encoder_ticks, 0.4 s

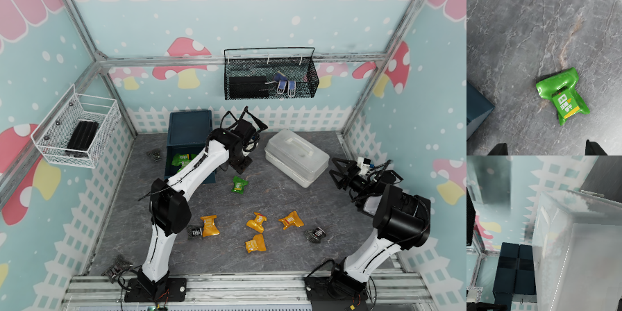R joints -31 106 41 53 -66 68, 413 -373 143, 81 58 -9, 4 -21 -98, 90. L joints -38 122 123 -69 -6 10, 406 20 176, 36 -13 -92, -68 -71 -16, 51. Camera -119 45 883, 63 0 -78, -1 -100 0
1697,3249,2511,2656,1293,2825,90,1616,3440,3449,1265,1976,2161,51

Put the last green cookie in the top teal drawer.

1697,3249,2511,2656,1293,2825,90,1609,3594,3545,1171,2002,1815,51
